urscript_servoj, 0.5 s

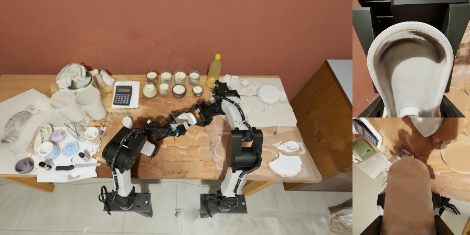R joints 3 106 88 -66 -53 45, 355 -70 176, 2 80 -60, -63 -45 -63, 61. L joints -26 109 33 77 29 39, 364 -50 153, 57 -82 3, -62 -45 -64, 68. Camera -110 -14 948, 51 2 -86, 2 -100 -1
servoj([0.0470, 1.8529, 1.5298, -1.1554, -0.9288, 0.7857]) # right
rq_move(90) # right
servoj([-0.4576, 1.8980, 0.5843, 1.3447, 0.5109, 0.6842]) # left
rq_move(69) # left

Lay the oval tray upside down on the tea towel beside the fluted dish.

servoj([-0.0157, 1.8496, 1.5612, -1.2092, -0.8446, 0.6975]) # right
rq_move(131) # right
servoj([-0.4335, 1.7370, 0.4768, 1.1966, 0.4973, 0.6934]) # left
rq_move(19) # left
